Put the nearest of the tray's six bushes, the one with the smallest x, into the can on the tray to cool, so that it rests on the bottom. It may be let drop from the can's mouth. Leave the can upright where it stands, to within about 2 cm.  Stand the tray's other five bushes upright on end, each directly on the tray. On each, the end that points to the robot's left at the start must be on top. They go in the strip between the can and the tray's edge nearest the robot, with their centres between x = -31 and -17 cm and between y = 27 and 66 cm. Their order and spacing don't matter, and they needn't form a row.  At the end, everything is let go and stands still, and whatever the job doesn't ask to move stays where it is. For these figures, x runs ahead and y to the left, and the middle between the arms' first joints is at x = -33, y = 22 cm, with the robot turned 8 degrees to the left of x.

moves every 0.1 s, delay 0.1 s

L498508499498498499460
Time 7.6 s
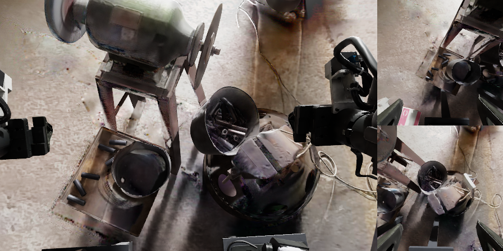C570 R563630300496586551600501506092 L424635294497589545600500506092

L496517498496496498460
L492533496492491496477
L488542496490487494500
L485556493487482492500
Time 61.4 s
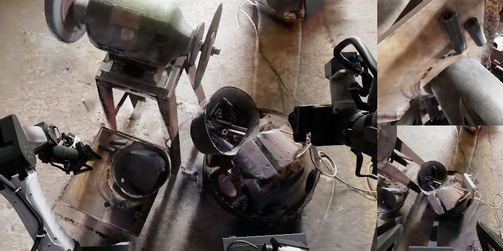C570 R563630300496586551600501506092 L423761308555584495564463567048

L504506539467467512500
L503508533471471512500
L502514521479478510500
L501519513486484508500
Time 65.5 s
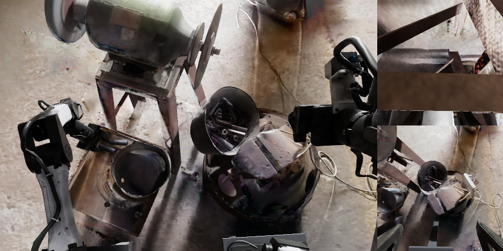C570 R563630300496586551600501506092 L425776322546587480537501593039

L501507497
L502507497
L502507497
L501507497
L502507497
L501507497
L501507497
L501507497
L501507497
L501507497
L501506498
L501504499
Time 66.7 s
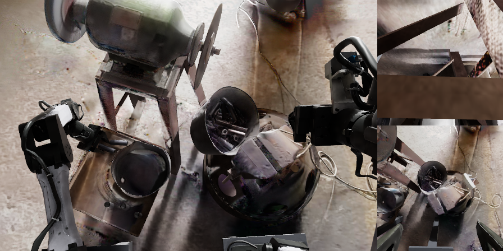C570 R563630300496586551600501506092 L425777322546586480537502593039

L501502500
L501502499
L501502499
L501502499
L501502499
L501502499
L501502499
L501502499
L501502499
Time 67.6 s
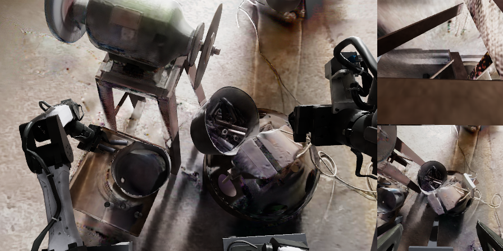C570 R563630300496586551600501506092 L425777322546586480537501593039

L501502498
L501502498500500500462
L501502498500500500462
L501501497499500499482
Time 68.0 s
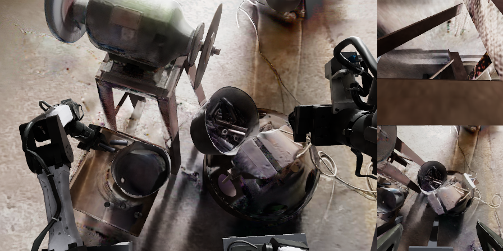C570 R563630300496586551600501506092 L425777323546586481537501593020

L501501496499500499481
L501502497500500500481
L501493497
L501485495
L499473489504505498490
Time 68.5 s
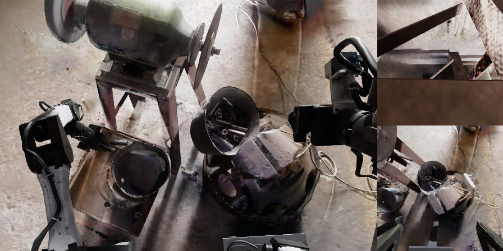C570 R563630300496586551600501506092 L426777322547586480537501593020

L496461488510510497490
L490457484523518494490
L485456485535525492490
L482460478542530492490
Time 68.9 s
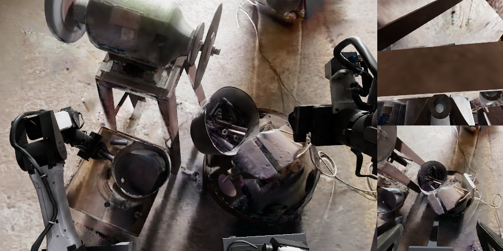C570 R563630300496586551600501506092 L426772312547587486551486585020

L485466470544533492490
L491471464546535495490
L494473463548535497490
L494472464551532501490
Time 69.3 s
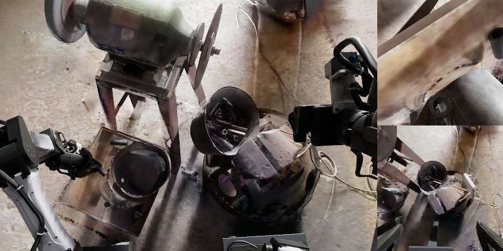C570 R563630300496586551600501506092 L422768297551586508571454553020

L494472466553530503490
L495472467553527507490
L497473468554525511490
L498474471553523517490
